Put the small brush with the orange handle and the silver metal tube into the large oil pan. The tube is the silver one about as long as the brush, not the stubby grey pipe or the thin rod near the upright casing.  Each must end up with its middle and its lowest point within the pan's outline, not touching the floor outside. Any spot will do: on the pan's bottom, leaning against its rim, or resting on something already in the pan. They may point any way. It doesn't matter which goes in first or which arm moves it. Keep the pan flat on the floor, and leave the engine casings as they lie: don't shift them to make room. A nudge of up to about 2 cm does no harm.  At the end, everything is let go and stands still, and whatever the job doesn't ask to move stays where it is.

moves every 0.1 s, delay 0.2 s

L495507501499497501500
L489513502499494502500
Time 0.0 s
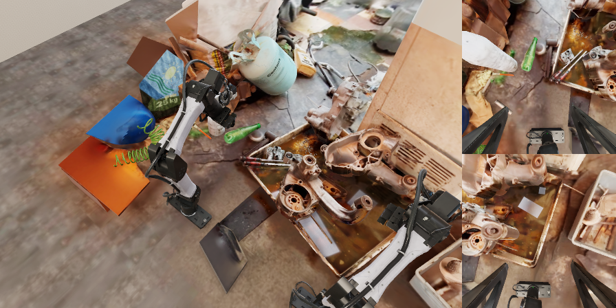C554 R626712334528588537578501438092 L494711448532588536576500434092

L481522503499490504491
L474524506501485504491
L477516505502487503500
L475517506502486503493
L473521508502484503493
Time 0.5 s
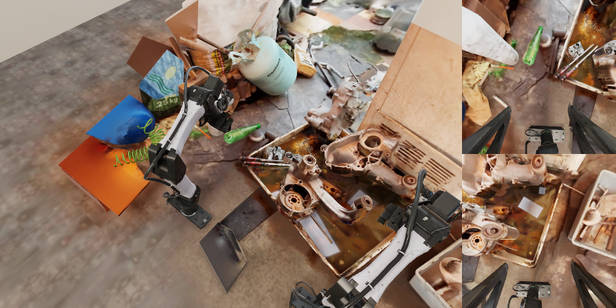C554 R626712334528588537578501438092 L489720448524591533580500440084

L470525507501483504500
L469527507502482505492
L468527507503482505492
L468526506503482505500
L468526506503481505493
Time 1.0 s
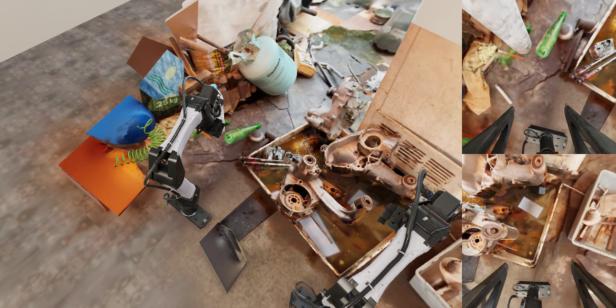C554 R626712334528588537578501438092 L480732450513592536590505456072

L467527507504481505493
L468525506504482505500
L468525505504482505493
L468526505505481505493
L472521504505484505500
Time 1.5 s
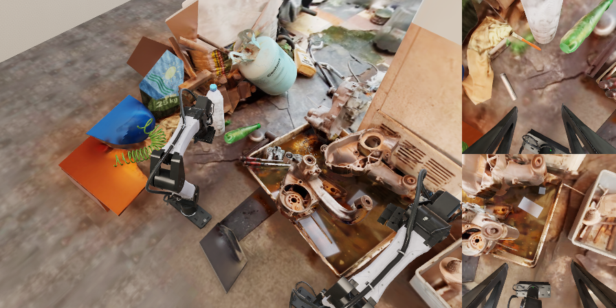C554 R626712334528588537578501438092 L469746452498592539596512476062

L471521502505484505494
L469522503507483505494
L475516501505486504500
L475516499504486504500
L474517502506486504500
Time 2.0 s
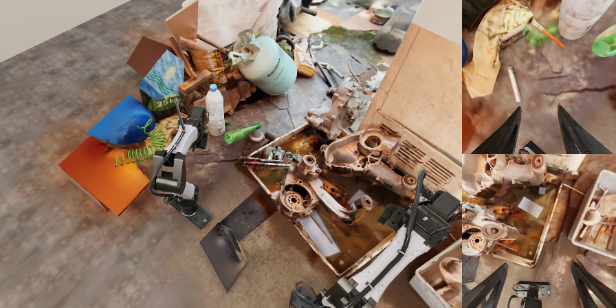C554 R626712334528588537578501438092 L459758453486590541598518495052

L479513500505488504500
L480512498504489504500
L480511501506489504500
L481509500505490503500
L483508498504492503500
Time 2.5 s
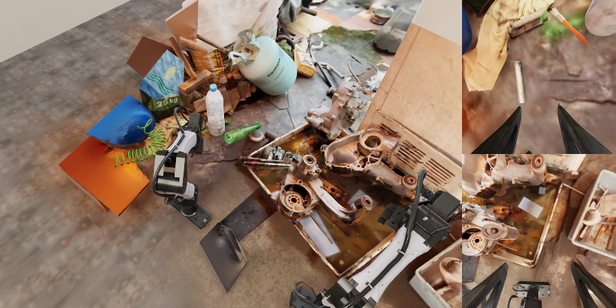C554 R626712334528588537578501438092 L453766453477588542597521509052

L485506500504493502500
L486506500504494502500
L488503501503495502500
L490502500502496502500
L490502501502497501500
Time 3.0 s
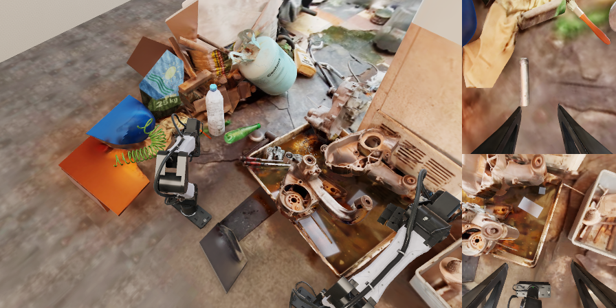C554 R626712334528588537578501438092 L448771452472586543596523516052

L489504500502498501500
L491503500
L493503500
L493503501
L495502502
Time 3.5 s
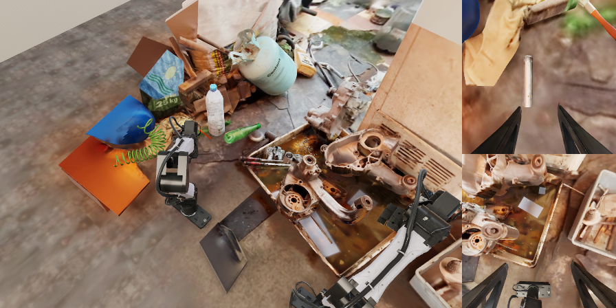C554 R626712334528588537578501438092 L445773451470585542595523520052

L497501501
L499499502
L499499502
L499499502
L499499502
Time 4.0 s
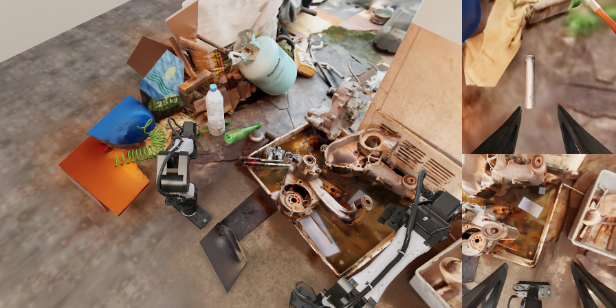C554 R626712334528588537578501438092 L444773451470585543595524520052

L499499502
L499499502
hold
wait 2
L495503500501500500494
L491506499501500501494
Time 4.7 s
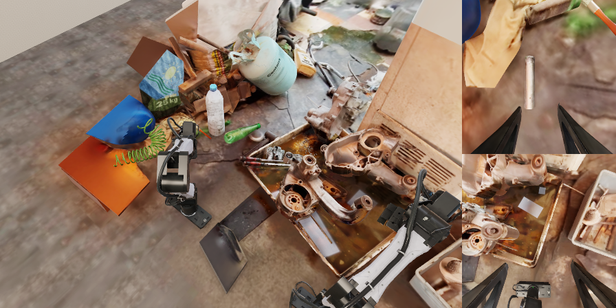C554 R626712334528588537578501438092 L444773452470585543595524519052

L487512497501500501495
L485515497
L486518498500502501500
L489519500499503501500
L494516499497503501500
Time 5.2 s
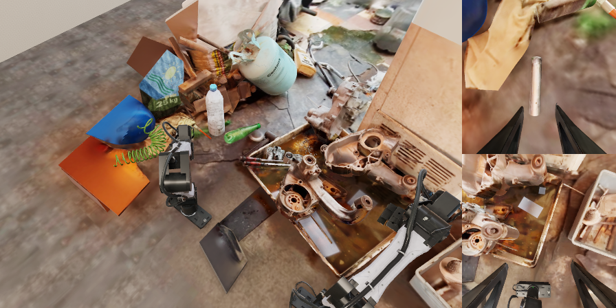C554 R626712334528588537578501438092 L439777452468583546594524523045

L496514500497503501500
L497511502
L497510501
L498510500
L498510501
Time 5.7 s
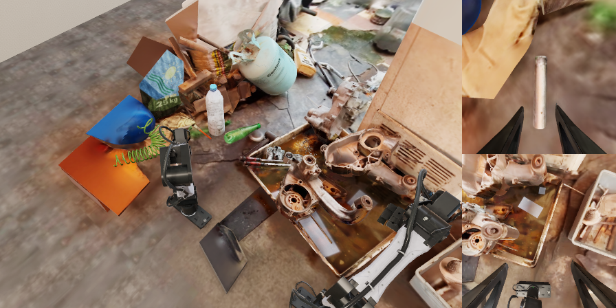C554 R626712334528588537578501438092 L435782453467582547594526521045

L499508500
L500508500
L500507501
L499507501
L499506500
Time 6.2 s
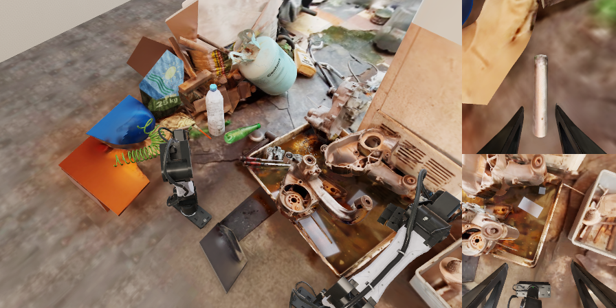C554 R626712334528588537578501438092 L435784454468582547594526520045

L500504499
L501504499
L501504498
L501504498
L501504498
L501504498
L501504498
L501504498
L501504498
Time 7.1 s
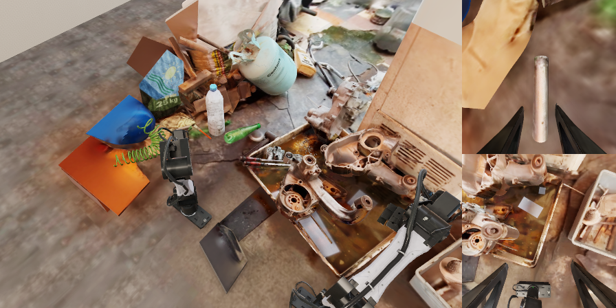C554 R626712334528588537578501438092 L434785454468582547594526520045

L501504498
L501503498
L501503497
L501503497
L501505497499500499493
L501506497499500499493
L500506497499500500486
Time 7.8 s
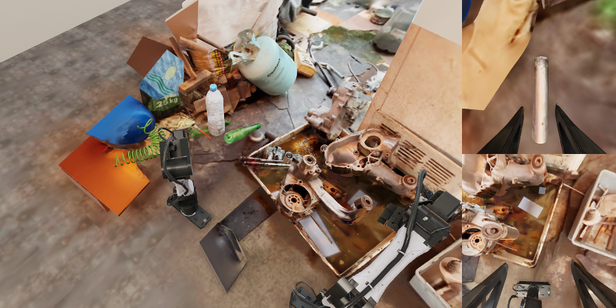C554 R626712334528588537578501438092 L434785455468582547595525520043

L500506496498500500488
L499506495497499500486
L499505494497499501486
L500504495498499500486
L500504495498500500493
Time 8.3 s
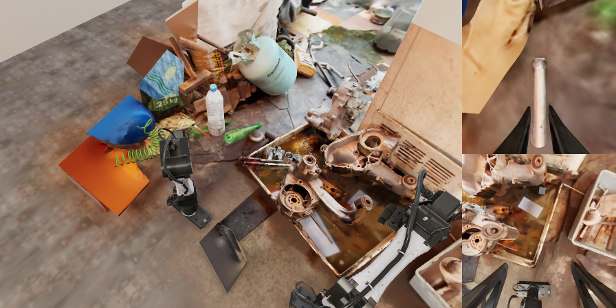C554 R626712334528588537578501438092 L435786455469582548595524520025

L500505495498500500493
L500505495498500500493
L500505494
L500505494
L500504494
L500505494
L500504494
L500504494
L500504494
L500504494
L499504494
L500504494
L500504494
L500504495
L505496495
L511488495
L520472498497501500490
L527457505499503501490
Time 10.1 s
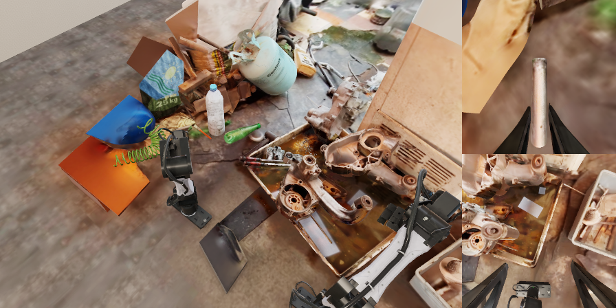C554 R626712334528588537578501438092 L435786454469582547595525520024

L533441515501508500490
L534428524504511500490
L522438529509507501490
L528442527509509499490
L538446518503512499490
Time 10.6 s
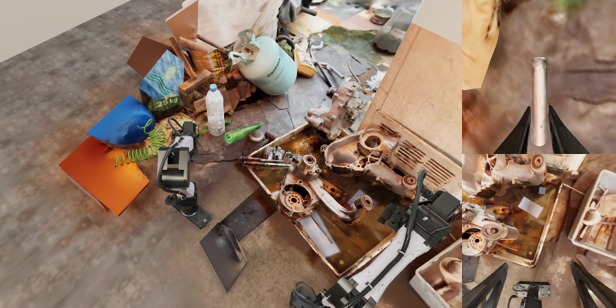C554 R626712334528588537578501438092 L447775450476590535597525503024

L545448518503513498490
L547454523506512496490
L543464517504509496490
L544472514503509496490
L546475514503510495490
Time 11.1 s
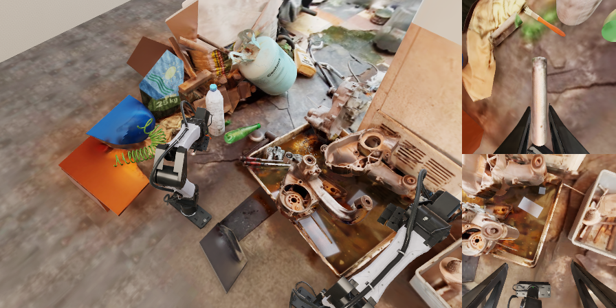C554 R626712334528588537578501438092 L462761453483592535596524483024

L548477514503510495490
L549479512502510495490
L551480512503510494490
L551481512503511494490
L539481510503507494490
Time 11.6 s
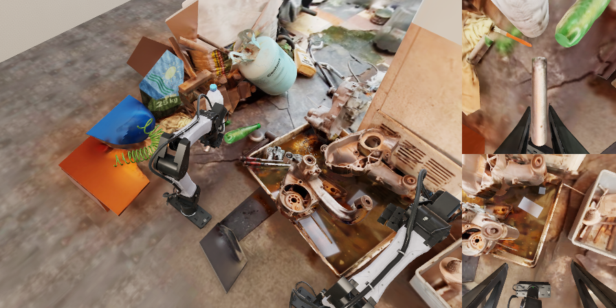C554 R626712334528588537578501438092 L479759455492595532592520465024

L540481510503508494490
L544481509503509494490
L552482510503512493490
L542482508503509494490
L542482508503509493490
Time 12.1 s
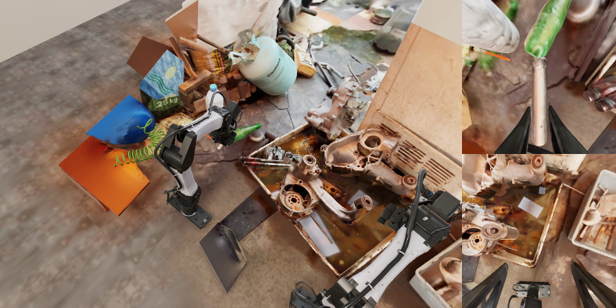C554 R626712334528588537578501438092 L494759456499596529587515452024

L546481509504511493490
L553481509503513492490
L544481508503511493490
L545481508504512493490
L549480508504513492490
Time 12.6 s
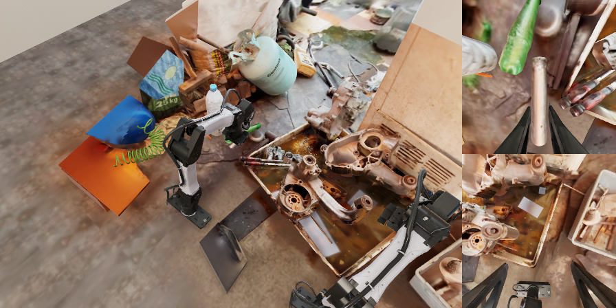C554 R626712334528588537578501438092 L509759457507597525580509441024

L555480508504515492490
L546481506504512492490
L546481506505512492490
L550480506505513491490
L557479507505515490490
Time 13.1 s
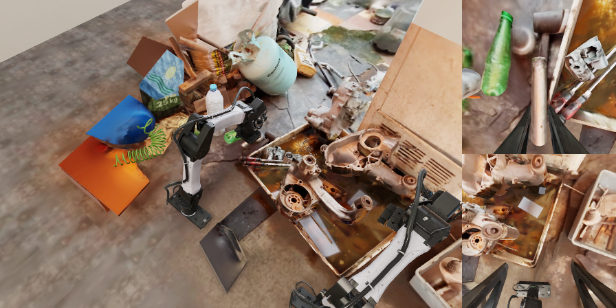C554 R626712334528588537578501438092 L523759458515597522571505430024

L547480505504512491490
L548480504504512491490
L551479505505513491490
L558479504505515490490
L547479502504513491490
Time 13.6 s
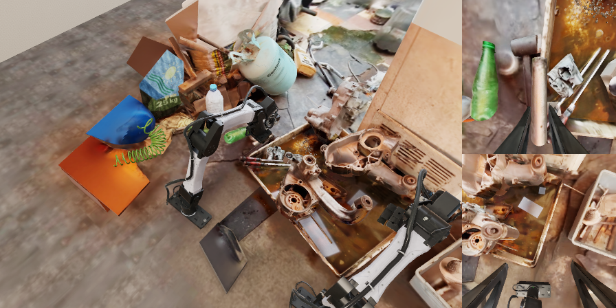C554 R626712334528588537578501438092 L537760460523595519561501421024

L546479501504513491490
L549478502505514490490
L553479501505514490490
L556480499505515490490
L557480498505516489490
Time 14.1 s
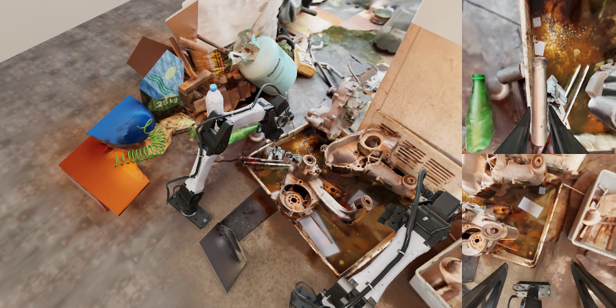C554 R626712334528588537578501438092 L553760462531593517549499413024

L547479498504514490490
L546479497504514490490
L550479497504514490490
L541479496504511491490
L541485494504512491490
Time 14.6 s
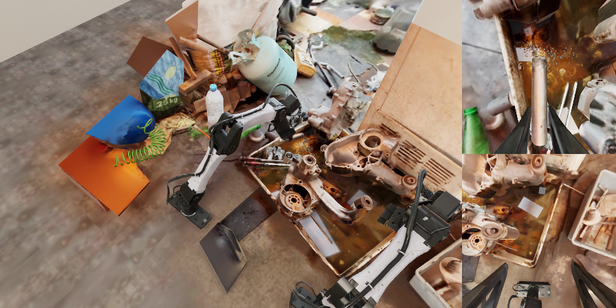C554 R626712334528588537578501438092 L569761464540591513535498406024

L543487494505513490490
L547494496506514488490
L546500494506515489490
L540505493505515490490
L536506493504514490490
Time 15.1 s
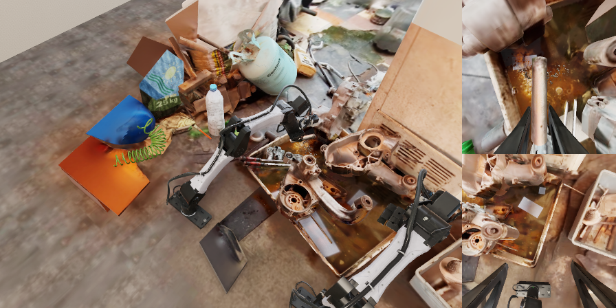C554 R626712334528588537578501438092 L582765465547587510522499403024

L529504493503511492490
L525500493503509493490
L523491494503506493490
L522488494503505493490
L521486494503504493490
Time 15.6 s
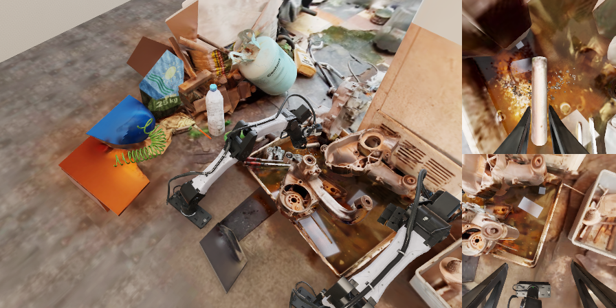C554 R626712334528588537578501438092 L588778464550587505512499401024

L520486494503504493490
L519487494502504494490
L518489493502504495490
L517490493501503495490
L516489492501503495490
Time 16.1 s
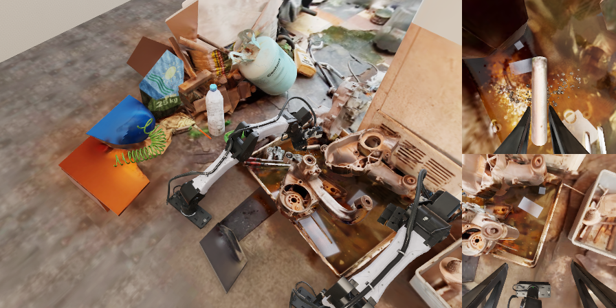C554 R626712334528588537578501438092 L590781465550586505510500401024

L516492492501503496490
L516495492501503496490
L516495492501503496490
L515495492501503496490
L515495492501503496490
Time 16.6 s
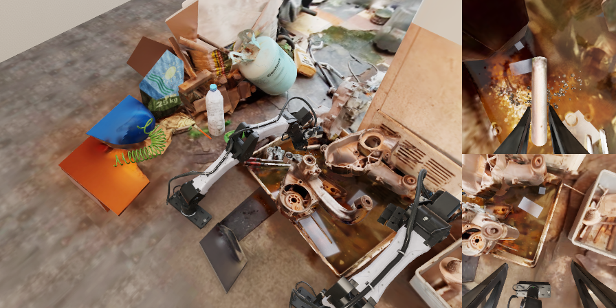C554 R626712334528588537578501438092 L590782465551586505510500401024

L515495491501503496490
L514495491500503497490
L513496491500503497490
L513495491500503497490
L513495490500503497490
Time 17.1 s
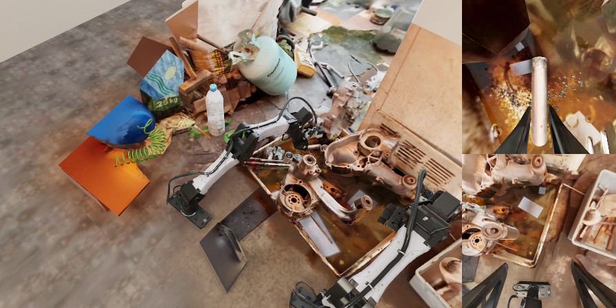C554 R626712334528588537578501438092 L591782465551586506510500401024

L513495490500503497490
L513495490500503497490
L513495491500503497490
L513495491500503497490
L511495491500503497490
L510495491500503498490
L509495491500503498490
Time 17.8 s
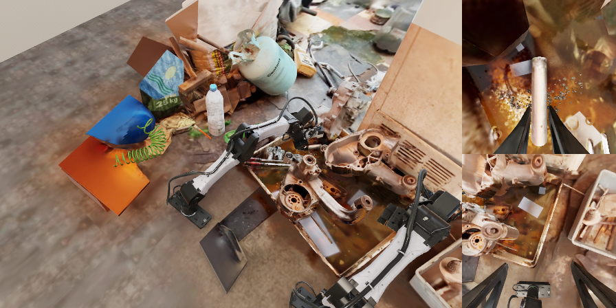C554 R626712334528588537578501438092 L591782465552585506510501400024

L510495491500503497490
L509495491500503498490
L509496491500503498490
L509495491500502498490
L509496491500502498490
L509496491500502498490
L509496491500502498490
L509496491500502498490
L509496491500502498514
L507496492499502498514
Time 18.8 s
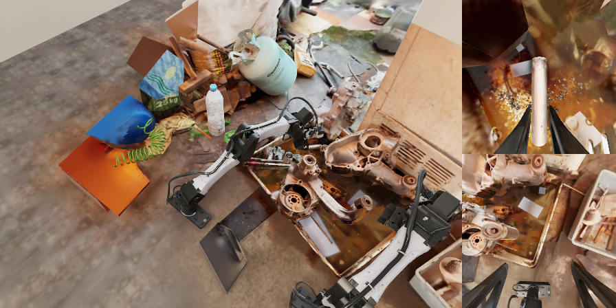C554 R626712334528588537578501438092 L592782465552585506509501400024

L505495495499501498510
L501496501
L500496503
L499497503
L497487503
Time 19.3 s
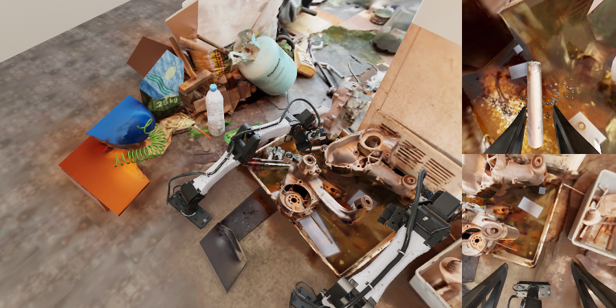C554 R626712334528588537578501438092 L594781462553584504507500400037

L495477503501499498500
L490459503501499497500
L485441503501498497500
L476428502498491497500
L473421504496484497500
L463429504493478498500
L456442506492474499500
L448459507491472501500
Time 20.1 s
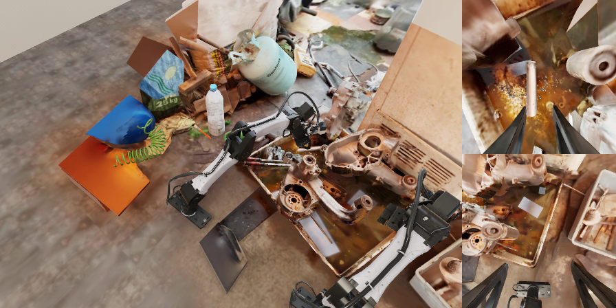C554 R626712334528588537578501438092 L589767459553585503512496401037

L445469510491471502500
L456475512495476501500
L456479511496476501500
L452482508495475501500
L456483508496478501500
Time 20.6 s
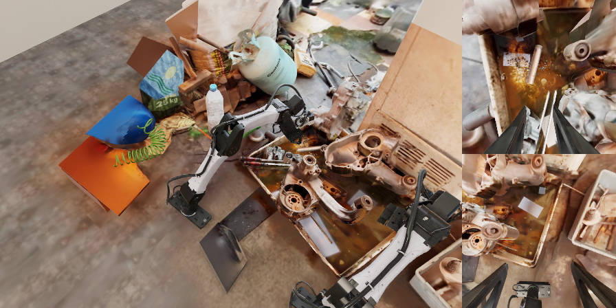C554 R626712334528588537578501438092 L575757457550587505537484408037

L455481510497476500500
L451483508497475500500
L456485507497478501500
L454484508497477500500
L451486507497475500500
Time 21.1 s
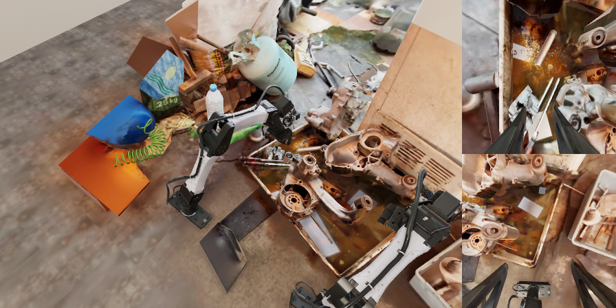C554 R626712334528588537578501438092 L561756455546589508557477421037

L455488507497478501500
L454486507498477501496
L450489505497475501500
L455490505498478501500
L454489506498476500500
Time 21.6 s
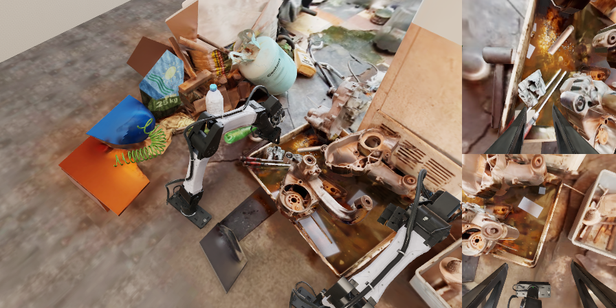C554 R626712334528588537578501438092 L547755453543590510573472437035

L450490504498475500500
L455492504498478501500
L454491505499477501500
L450493502498475501500
L454495502498478501500
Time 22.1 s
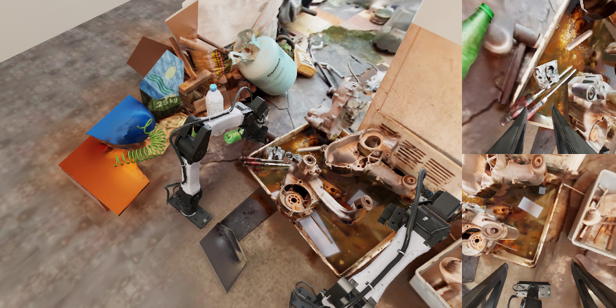C554 R626712334528588537578501438092 L533753452540590514585469457034

L452493502498477501500
L448496500497475502500
L453497500497478502500
L452497501498477501500
L449498501497476501500
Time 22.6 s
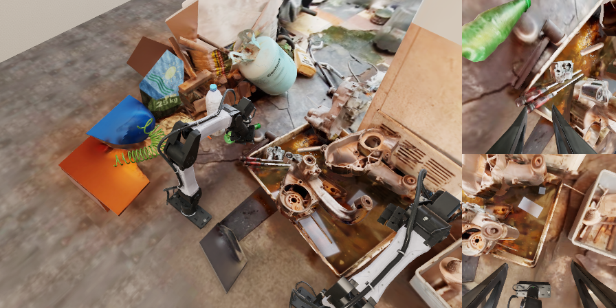C554 R626712334528588537578501438092 L519752451537591518592466480034

L453499501497478502500
L453499503498478501500
L450502504497476501500
L454502503497479502500
L455502505497479501495
